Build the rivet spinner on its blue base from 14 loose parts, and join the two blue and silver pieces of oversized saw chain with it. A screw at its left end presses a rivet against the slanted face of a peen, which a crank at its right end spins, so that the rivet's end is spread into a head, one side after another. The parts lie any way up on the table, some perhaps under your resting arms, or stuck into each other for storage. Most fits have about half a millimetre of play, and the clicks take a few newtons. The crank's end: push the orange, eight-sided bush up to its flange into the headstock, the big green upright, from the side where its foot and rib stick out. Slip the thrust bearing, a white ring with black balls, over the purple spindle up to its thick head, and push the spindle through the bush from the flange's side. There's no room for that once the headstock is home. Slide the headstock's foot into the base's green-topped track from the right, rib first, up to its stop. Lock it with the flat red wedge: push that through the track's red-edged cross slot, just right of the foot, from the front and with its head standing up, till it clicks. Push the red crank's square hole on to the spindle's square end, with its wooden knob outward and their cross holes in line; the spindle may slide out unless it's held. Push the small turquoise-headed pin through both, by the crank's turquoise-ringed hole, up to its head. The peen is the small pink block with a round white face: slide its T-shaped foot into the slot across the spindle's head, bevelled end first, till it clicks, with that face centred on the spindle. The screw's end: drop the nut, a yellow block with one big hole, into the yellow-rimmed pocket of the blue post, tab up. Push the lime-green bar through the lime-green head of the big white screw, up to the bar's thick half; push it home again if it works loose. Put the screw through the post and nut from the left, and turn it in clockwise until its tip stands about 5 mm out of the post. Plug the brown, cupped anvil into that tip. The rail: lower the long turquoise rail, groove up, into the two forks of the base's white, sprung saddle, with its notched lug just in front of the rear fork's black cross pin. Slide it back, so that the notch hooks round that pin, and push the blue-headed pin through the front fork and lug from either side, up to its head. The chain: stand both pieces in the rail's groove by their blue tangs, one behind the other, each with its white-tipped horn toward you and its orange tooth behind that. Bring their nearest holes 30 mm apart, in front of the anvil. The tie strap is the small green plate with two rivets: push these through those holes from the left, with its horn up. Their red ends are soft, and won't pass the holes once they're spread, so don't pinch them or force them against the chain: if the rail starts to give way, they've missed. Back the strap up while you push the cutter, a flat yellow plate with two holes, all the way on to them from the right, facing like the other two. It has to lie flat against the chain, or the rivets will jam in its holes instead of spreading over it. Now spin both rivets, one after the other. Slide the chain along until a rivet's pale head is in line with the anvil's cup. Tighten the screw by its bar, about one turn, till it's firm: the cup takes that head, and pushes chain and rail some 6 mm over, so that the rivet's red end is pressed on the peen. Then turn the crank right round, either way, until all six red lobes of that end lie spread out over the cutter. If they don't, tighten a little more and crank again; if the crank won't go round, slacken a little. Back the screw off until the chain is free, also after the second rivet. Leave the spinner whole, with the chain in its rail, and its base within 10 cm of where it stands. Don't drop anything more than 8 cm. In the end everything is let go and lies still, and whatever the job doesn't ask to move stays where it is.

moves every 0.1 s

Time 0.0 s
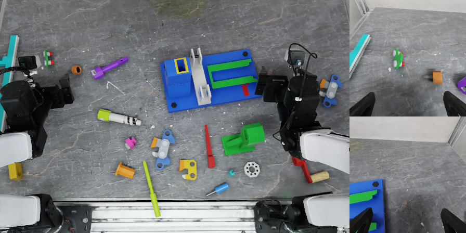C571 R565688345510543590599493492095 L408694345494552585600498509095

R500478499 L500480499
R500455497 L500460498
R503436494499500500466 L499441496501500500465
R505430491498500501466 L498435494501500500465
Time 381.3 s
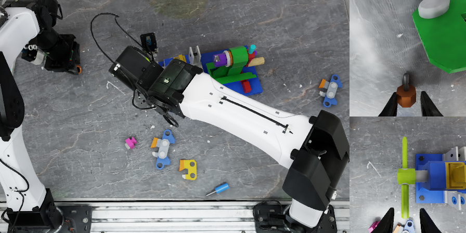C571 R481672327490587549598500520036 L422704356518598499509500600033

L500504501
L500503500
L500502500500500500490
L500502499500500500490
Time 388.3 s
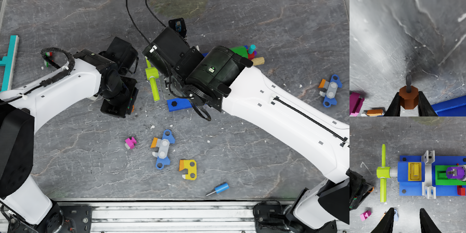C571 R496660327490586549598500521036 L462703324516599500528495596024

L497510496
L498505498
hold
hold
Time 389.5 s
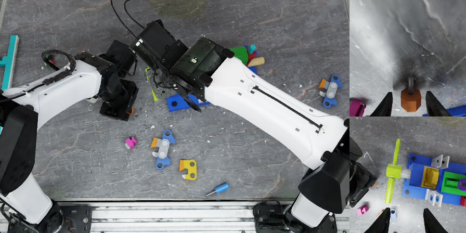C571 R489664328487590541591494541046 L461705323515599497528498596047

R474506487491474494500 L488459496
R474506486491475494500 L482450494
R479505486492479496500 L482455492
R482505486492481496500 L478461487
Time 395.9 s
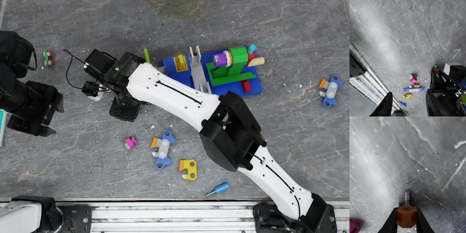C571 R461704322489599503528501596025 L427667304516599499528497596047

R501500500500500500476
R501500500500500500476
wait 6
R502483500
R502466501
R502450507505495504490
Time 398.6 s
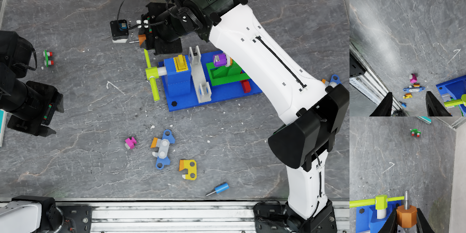C571 R476655346445581520483465592025 L427667304516599499528497596047

R532496495500495501490
R522487496502495503490
R525485500503497503490
R527486499503497503490
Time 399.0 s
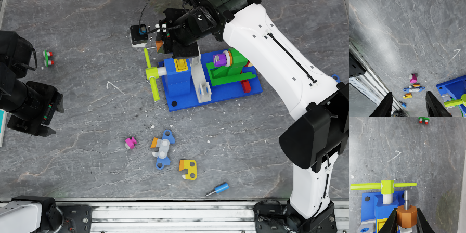C571 R486660346448584516481471594025 L427667304516599499528497596047

R533493497502497502490
R523488497503497503490
R524489500503497502490
R525490501503496502490
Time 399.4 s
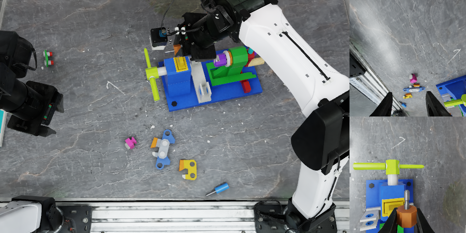C571 R496665346450586514482475595025 L427667304516599499528497596047

R531496499502496501490
R523492497502497502490
R526496498501498500490
R527504498500498499490
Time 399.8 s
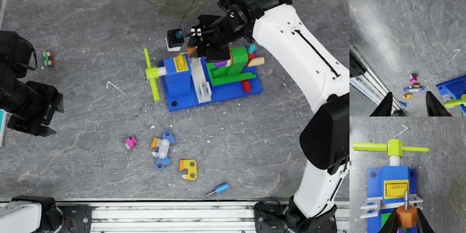C571 R505668347451586512482476596025 L427667304516599499528497596047

R530507497500497499490
R525504497500498498490
R517508497
R505504498503497500490
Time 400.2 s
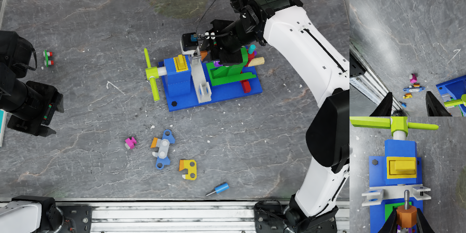C571 R513675347453588509483481597025 L427667304516599499528497596047

R501507498504496501490
R500504500505497501490
R499499503506497502490
R498496504506498502490
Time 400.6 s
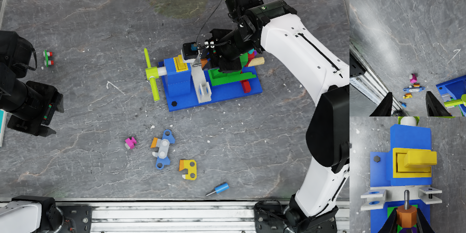C571 R513681346454588508481482597025 L427667304516599499528497596047

R498494504505498502490
R499495503505498502490
R499496502504498502490
R499497501504498501490
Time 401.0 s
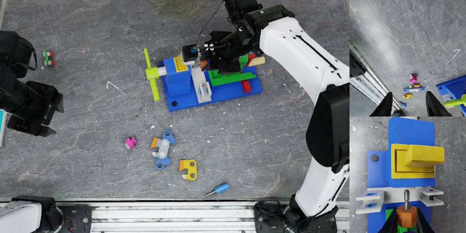C571 R513683346453588509481480596025 L427667304516599499528497596047

R498493502504498501490
R499492500503498501490
R500491500503498501490
R500491500502498501490
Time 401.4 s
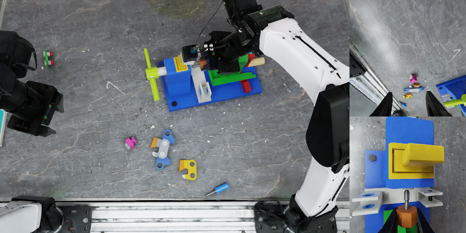C571 R513683347453588510481479596025 L427667304516599499528497596047

R500491499502498501490
R500491499502498501490
R499491499
R499491499
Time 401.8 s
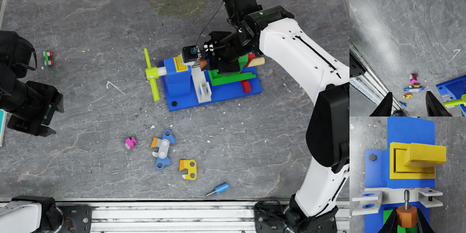C571 R513683347453588510480479596025 L427667304516599499528497596047

R499491499
R499492499
R499492500
R499495501
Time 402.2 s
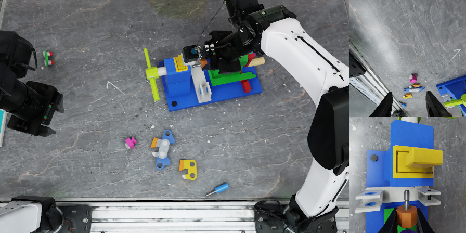C571 R513682346453587510480478595025 L427667304516599499528497596047

R499498501
hold
hold
hold
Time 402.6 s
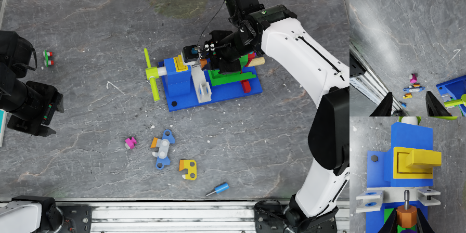C571 R513681346452587510480478595025 L427667304516599499528497596047

hold
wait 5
R499500501504500500490
R498500502507499500490
R498500501507499500490
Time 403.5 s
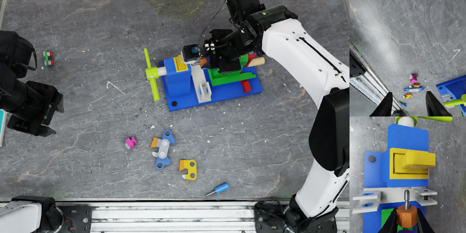C571 R513681347451586513480474595025 L427667304516599499528497596047

R500501500505500500490
R501501500503500499490
R501503499
R501504498
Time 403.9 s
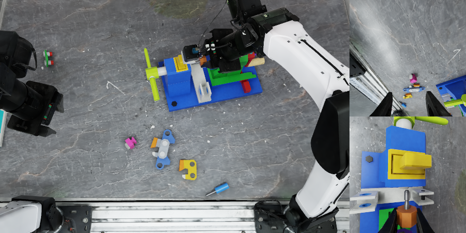C571 R512680348450585515480472594025 L427667304516599499528497596047

R502504498
R502503498
R502502498
hold
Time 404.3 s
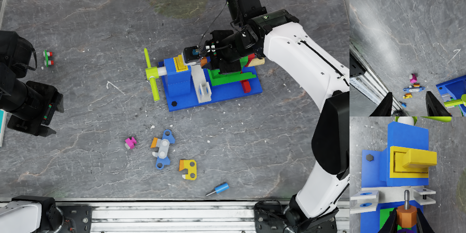C571 R513681347451586516480472594025 L427667304516599499528497596047

hold
hold
hold
hold
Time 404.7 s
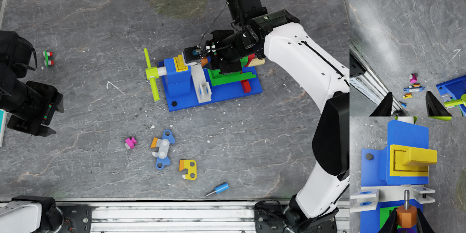C571 R513681347452586516480471594025 L427667304516599499528497596047

R497501499
R495501499
R496501499
R497501499
hold
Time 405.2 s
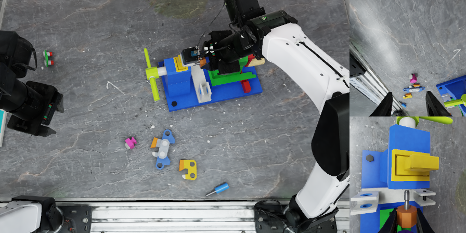C571 R512681347452586516479471593025 L427667304516599499528497596047

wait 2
R497501500
R495501499
R496501499
R496501500
R497500500
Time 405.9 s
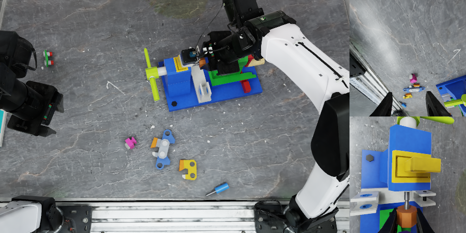C571 R512681347452586516479471593025 L427667304516599499528497596047

R497500500
R497500500
R497500500
R497500500
R497500500
R497500500
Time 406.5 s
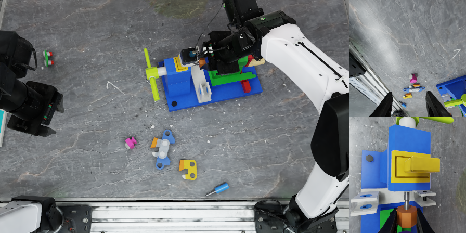C571 R512681347452586516480471594025 L427667304516599499528497596047

R497500500
R497500500
R497500500
R497500500
R497500500
R497500500
R498500500
R498500500
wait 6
R496500500500499500508
R493500499
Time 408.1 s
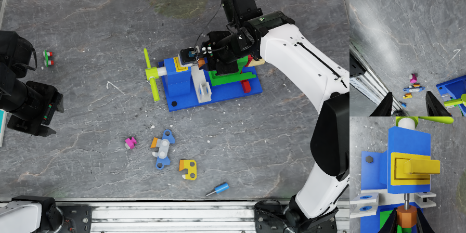C571 R511681347452586516479471593025 L427667304516599499528497596047

R494499499
R495498499
R496498499
R496498499
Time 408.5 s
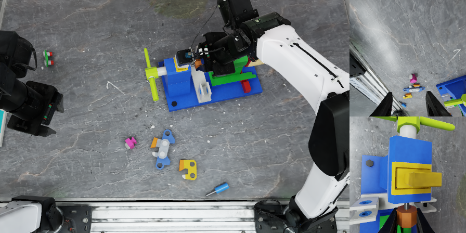C571 R509682346452586516479471593025 L427667304516599499528497596047

R494498499
R491498498
R491498498
R488498498
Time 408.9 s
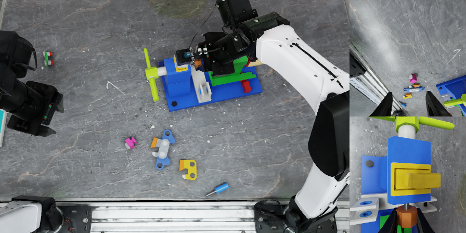C571 R509681346453587516480472594025 L427667304516599499528497596047

R486498497
R485498497
R486498498
R486498497
